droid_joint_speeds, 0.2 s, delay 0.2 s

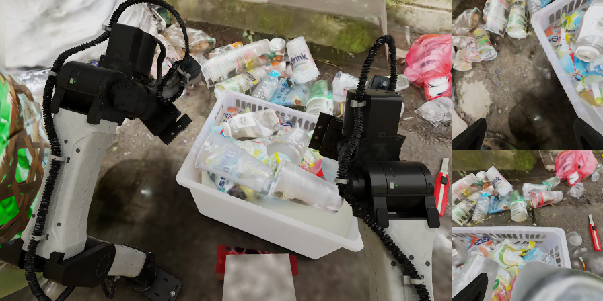R joints 27 94 115 -63 18 14, 397 -84 368, 77 4 -63, 8 -100 3, 93. L joints 9 83 112 -86 2 33, 301 271 348, 54 5 -84, -33 -91 -27, 93. Camera 20 -15 832, 44 24 -87, 46 -89 -1

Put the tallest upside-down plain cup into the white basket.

[-0.01, 0.01, 0.03, -0.02, -0.01, -0.01, 0.01, 0.00, 0.00, 0.00, 0.00, 0.00, 0.00, 0.00]
